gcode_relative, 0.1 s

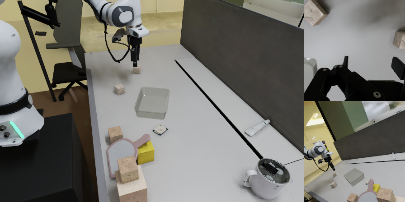R 514 337 117, 2 -1 -100, 40 92 0, 80. Camera 283 -641 607, 25 76 -60, 95 -31 1

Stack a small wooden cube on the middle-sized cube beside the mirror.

G91 G1 X1.8 Y8.9 Z-2.6 A0.1 B0.0 C-0.3 S79.8
